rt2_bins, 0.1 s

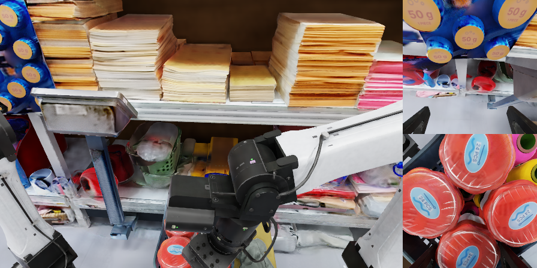R 10 -7 -124, 21 21 -96, 75 -66 2, 74. L 278 577 40, 83 -4 -56, -1 -100 6, 95. Camera -246 -4 305, 84 5 -53, 5 -100 -2

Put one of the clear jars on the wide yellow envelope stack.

0 128 128 128 128 128 128 56 128 128 128 128 128 128 0
